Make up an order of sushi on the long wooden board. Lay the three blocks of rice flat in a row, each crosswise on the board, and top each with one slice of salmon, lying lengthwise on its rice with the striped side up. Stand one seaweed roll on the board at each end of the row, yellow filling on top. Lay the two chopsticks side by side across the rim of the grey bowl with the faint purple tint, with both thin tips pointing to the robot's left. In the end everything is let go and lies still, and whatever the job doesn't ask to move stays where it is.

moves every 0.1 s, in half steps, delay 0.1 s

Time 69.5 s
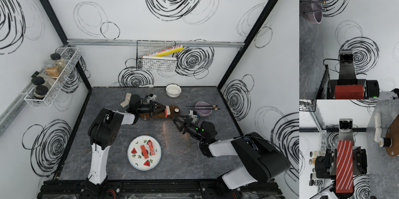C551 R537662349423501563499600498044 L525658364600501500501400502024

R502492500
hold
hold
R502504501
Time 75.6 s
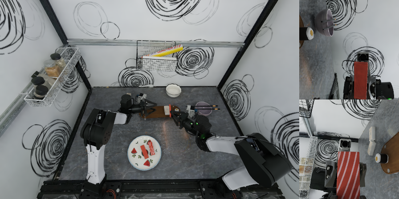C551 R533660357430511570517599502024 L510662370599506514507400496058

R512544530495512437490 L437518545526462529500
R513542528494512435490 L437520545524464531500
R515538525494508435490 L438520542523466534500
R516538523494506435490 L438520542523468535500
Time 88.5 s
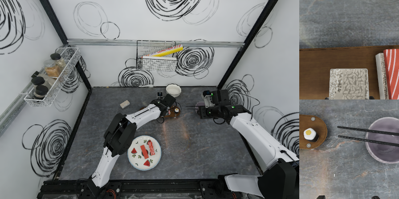C551 R580657357491582556599501514049 L519682378498580560600498506036

L508490484505494505490
L509492485505494505490
L505492488505494505490
L502494491505494505490
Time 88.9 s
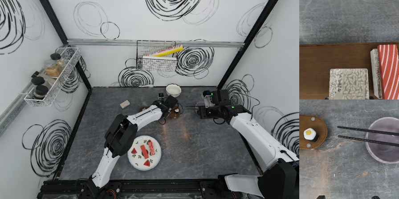C551 R580657357491582556599501514049 L521681376497579561600498507036

L496496493503494505490
L494496493503494505490
L496496493503496505490
L496496493503496505490
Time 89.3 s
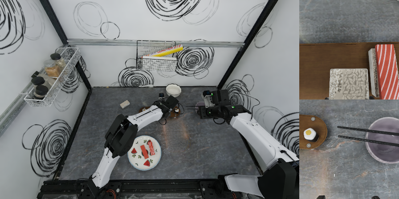C551 R580657357491582556599501514049 L522681376497579561600498508036

L497498495501496506490
L497498495
L498498499
hold
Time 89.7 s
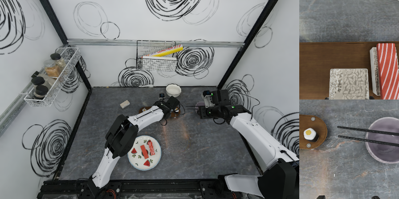C551 R580657357491582556599501514049 L521680375494578562600500509036

hold
hold
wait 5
L499512519
L498520535
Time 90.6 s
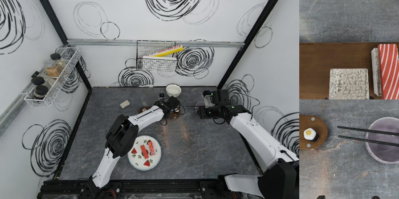C551 R580657357491582556599501514049 L521680375494578562600500510036

L498522535
L497528530
L494526526
L498520523
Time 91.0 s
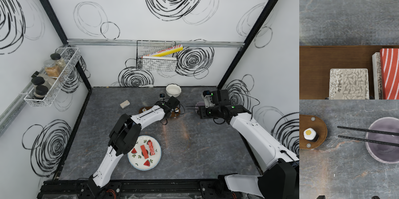C551 R580657357491582556599501514049 L522685378492579561599502510036

L501522520503504495490
L500520518501504496490
L499522515
L495530512
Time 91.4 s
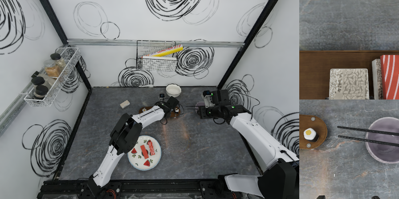C551 R580657357491582556599501514049 L522687380493578563599500510036

L494532510
L494526508
L493524506
L491526506
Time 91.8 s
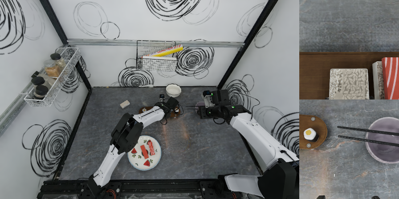C551 R580657357491582556599501514049 L523689381494578563599500510036

L491524504
L490524502
L490522500
L490522500
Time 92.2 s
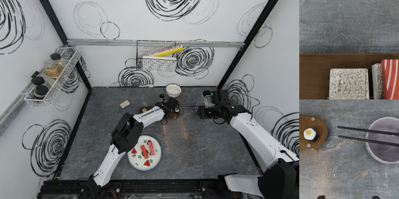C551 R580657357491582556599501514049 L523689382494577563599499510036

L490522500
L492518500
L496510501
hold
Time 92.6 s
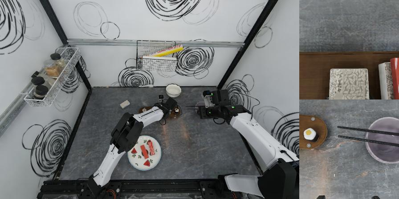C551 R580657357491582556599501514049 L521692382494578562600500510036

hold
hold
hold
hold
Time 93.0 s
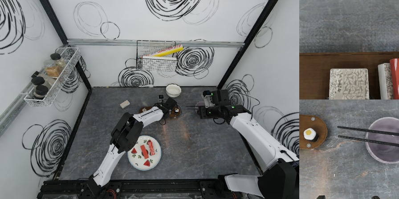C551 R580657357491582556599501514049 L522692382495578562600500509036

R481506490497498503487 L500500498500500500514
R459514477493498504487 L500498498500500500510
R447520468489498505492 L500498498500500500506
R438522460487498505500 L500496500
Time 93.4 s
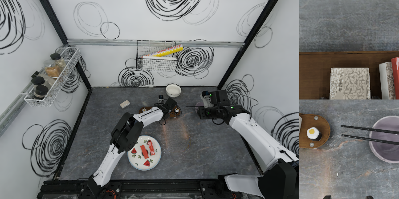C551 R576658356489583555599503516037 L521693382495578562600500509046

R446522458486500503500 L501478496
R450524457488504501500 L500462492
R453524458487504499500 L501436485
R453524458487504499500 L501410481
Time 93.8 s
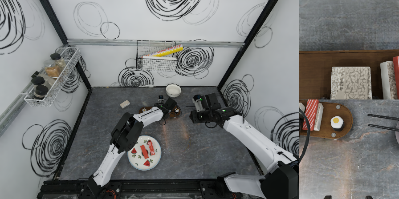C551 R565661350484585550598507519036 L521693381494579561600501509045

R455524460487506497500 L490388476500502498505
R455528460487506497500 L476374477501504496505
R455530460486506495500 L458382471501506496500
R457534461486506493500 L444402466499506496500
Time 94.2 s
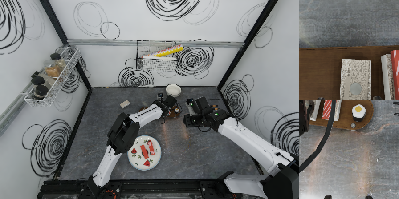C551 R555662344482587546597510520036 L519683378494580559600502508049

R457538461485506491500 L425434463494506500500
R457536461485506491500 L417452465492506502500
R456534464487506491500 L418458467494508501500
R456530466489506490500 L421454466496510499500
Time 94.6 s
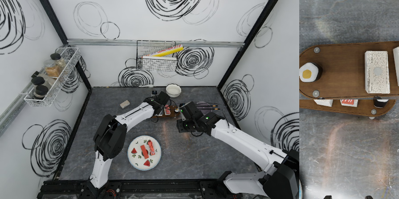C551 R545666337481589541597510521036 L507675373495582557600502506049

R455526468492506492500 L426450469498510499500
R452522471494506491500 L429448472501510496500
R450516473496506493500 L429450472501512496500
R449516476496506493500 L429454472501512496500
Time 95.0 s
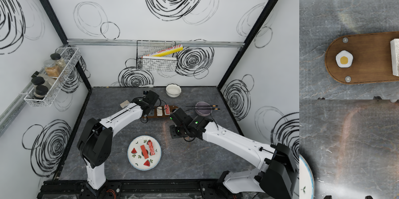C551 R536671331483592535597510522036 L494671368496584554600503503049

R451516475496506491500 L430454474503512495500
R451518475498506490500 L430456474503512495500
R452518473498506490500 L432458474503512495500
R453518470498506490500 L432458474505514497500
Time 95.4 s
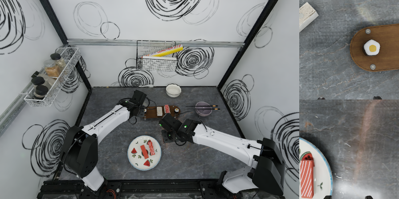C551 R526674325484593533597509523036 L481667363498585553600502500049

R452518473499506488500 L431460472505514497500
R450518473501504487500 L431462472505514497500
R455520476501504487500 L436462475505514497500
R466518480501504489500 L447466476503514497500
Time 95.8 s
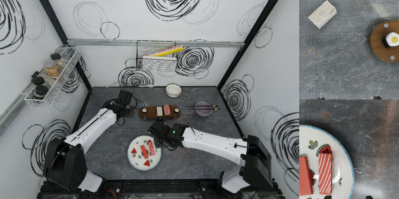C551 R516677319485594531597508523036 L468663360501585553600501497049

R474514486501506489500 L459472477503514497500
R488510493504506491500 L479480481501512498500
R489508497504504491500 L483484482501510498500
R493510496503502489500 L484484483501510498500
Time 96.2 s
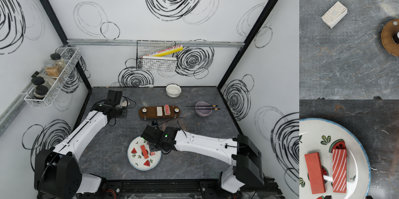C551 R511678316486594530597507523036 L460661358503584554600501493049

R489510497503502489500 L479482483502508500500
R491510496503502489500 L482480484504506499500
R493510496503502489500 L486480485504506499500
R495510497503502489500 L488482484503506497500
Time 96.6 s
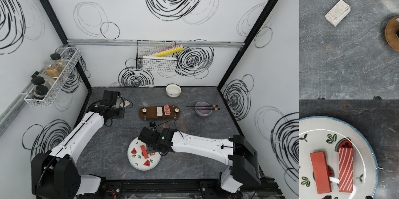C551 R508679315486594530597507523036 L457660356504584554600501491049

R495510497503502489500 L486482487
R496510499503500489500 L486482487
R500508500503500489500 L493482489
R505506503506500490500 L498484490
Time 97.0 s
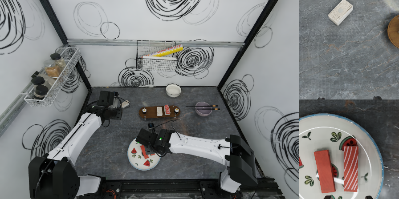C551 R506680313487594530597507523036 L454660355505584554599501490049

R507506504506502490500 L501486489
R507506504504502491500 L502486491
R507506504504502491500 L500486492
R505506503504500491500 L500486492
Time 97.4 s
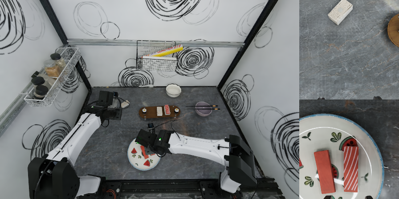C551 R506680313488594531597505522036 L454660355505584554599501489049

R505504503502500493500 L500486494
L501492496
hold
hold
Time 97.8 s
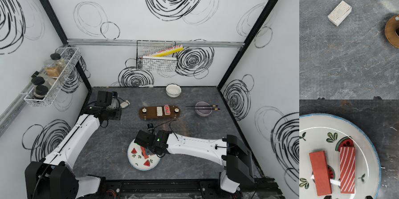C551 R507681314491594532597502522036 L454658354506583555599500489049

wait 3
R496524501
R492546502
R494546501
R499554502
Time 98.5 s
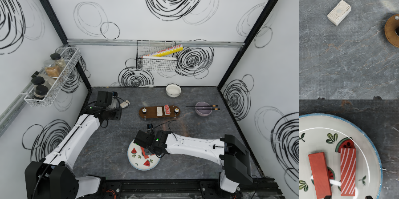C551 R506683314492594532597501522036 L454658354506583555599500489049

R498550507
R496548507
R498540507
R499534504
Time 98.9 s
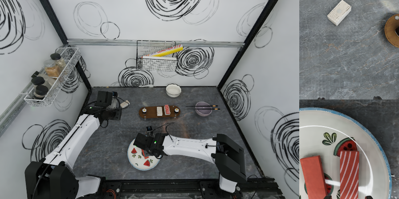C551 R506690314492594532598501522036 L454658354506583555599500489049

R501530504
R503530503
R505532505
R505526505
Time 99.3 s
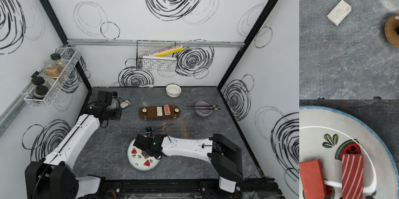C551 R505693315491594532597502522036 L454658354506583555599500489049

R505526505
R507526504
R509528504
R509524504
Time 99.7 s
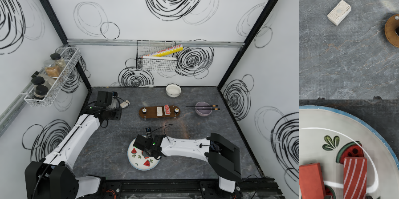C551 R504695315491594533597502522036 L454658354506583555599500489049

R509518504
R511518501
R513518501
R513518501
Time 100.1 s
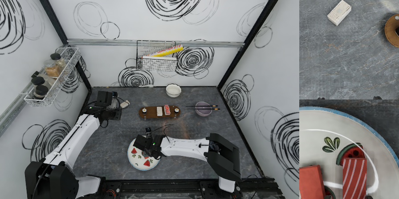C551 R504695315490594533597503522036 L454658354506583555599500489049

R513518501
R512518499
R512514497
hold
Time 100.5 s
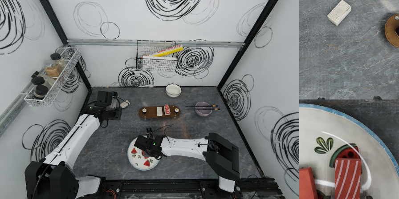C551 R506698316491594533597501522036 L454658354506583555599500489049

R497498497
R497498497
R497498497
R497498497
R497498497
R497498497
R497498497
R497498497
R497498497
R497498497
R498498499
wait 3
R498496499499498502479
R498496499499498502479 L500500502
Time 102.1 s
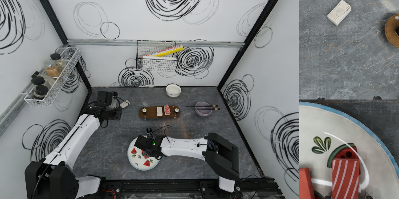C551 R506698316492594532597501523031 L454658354506583555599500489049

R500496500500500500489
R502496501502500500492
R502496501502500500492
R502496501502500500492
R502480500
R503462497
R504438499
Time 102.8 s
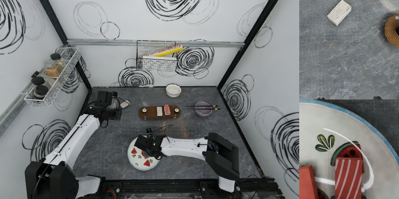C551 R506698315491595531597502523024 L454658354506583555599500489049

R501414504
R502412533503504503490 L498506517499506502509
R511424553 L498514532497512503509
R522446573501506498490 L498520544495518505505
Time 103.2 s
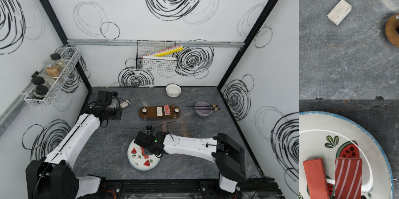C551 R505687316489594531597503523024 L454659355506584554599500488056

R529460582501506496490 L501520545497522505500
R523466583501504496490 L505516544499524502500
R518472582501502496490 L505514544499526502500
R516484582501502496490 L505516544499526502500
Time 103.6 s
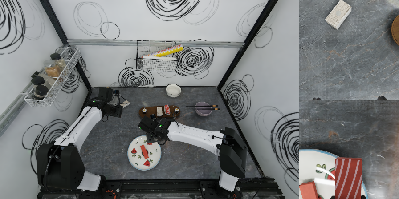C551 R509680330490594532598504518024 L452664362508586550598502480058

R518494582499502494490 L507518544499526502500
R519496584499502494490 L507520544498526500500
R517494586 L507518544498526500500
R517494586499502496490 L505518544498526500500
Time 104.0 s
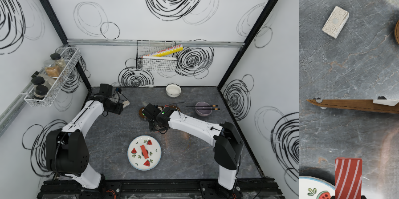C551 R513677343492594532599504514024 L452667370512588547595503470058

R517496584 L506520540498526500500
R517500584499502496490 L507522537498526500500
R517502584499502494490 L507526535496526499500
R519506584499502494490 L507526535496526499500
